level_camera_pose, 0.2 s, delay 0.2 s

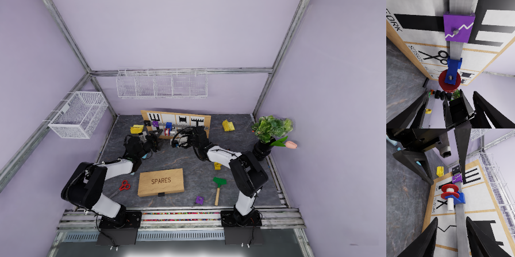R -91 699 527, -75 29 59, 6 -87 49, 48. L -190 707 524, 60 15 79, 2 -98 18, 76. Camera 886, -1 77 63, 100 1 0
R477675382425529559506413549048 L453677381560515579502402518076

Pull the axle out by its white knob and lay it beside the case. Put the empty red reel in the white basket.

R473676384425529559506413550047 L455677384559515579502402518076
